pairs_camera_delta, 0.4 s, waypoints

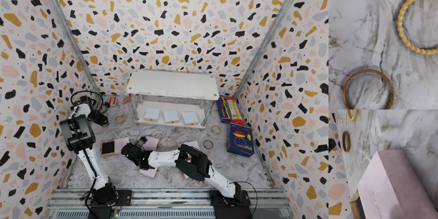R -234 230 874, -58 -16 80, 45 75 48, 1. L -419 79 989, 15 35 93, 86 42 -29, 48. Camera 870, 2 -64 -77

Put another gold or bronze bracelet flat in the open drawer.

R: position x=+11 y=+22 z=+17 rotation rx=-1.9 ry=+2.9 rz=-3.5 grip=+1 | L: position x=+4 y=+22 z=+35 rotation rx=+0.9 ry=-1.7 rz=+1.2 grip=+1
